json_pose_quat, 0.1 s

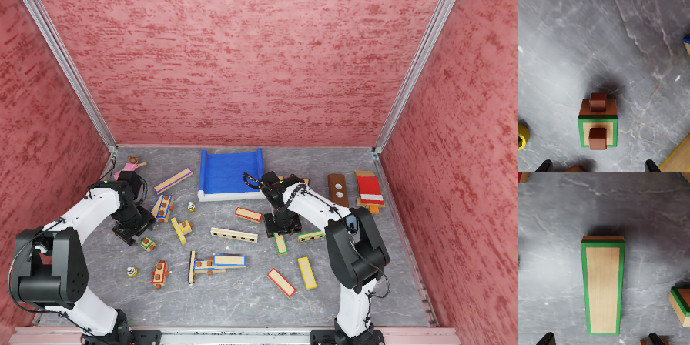R 300 -135 65, 0 0 -100, 20 -98 0, 58. L 288 305 74, 2 0 -100, 83 -55 1, 58. Camera -126 -62 893, 64 0 -77, 0 -100 0
{"right": {"position": [0.300, -0.135, 0.065], "rotation": [0.002, 0.995, 0.103, 0.001], "gripper": 0.058}, "left": {"position": [0.288, 0.305, 0.074], "rotation": [0.004, 0.882, 0.472, 0.006], "gripper": 0.058}}

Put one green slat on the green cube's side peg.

{"right": {"position": [0.302, -0.135, 0.053], "rotation": [0.004, 0.995, 0.103, 0.000]}, "left": {"position": [0.285, 0.304, 0.061], "rotation": [0.003, 0.882, 0.472, -0.002], "gripper": 0.057}}
